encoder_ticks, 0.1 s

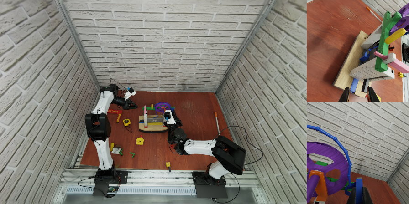R joints 56 92 38 67 60 -38, 333 -78 255, 99 -9 10, -12 -89 45, 9. L joints 2 119 109 -78 58 55, 413 177 204, 5 -84 -53, -82 -34 46, 25. Camera -107 56 915, 62 -1 -79, 1 -100 2
2684,3093,2475,2814,2733,1615,9,2074,3403,3292,1164,2704,2670,25

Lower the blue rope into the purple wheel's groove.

2678,3117,2462,2809,2735,1631,0,2074,3403,3292,1164,2704,2670,25
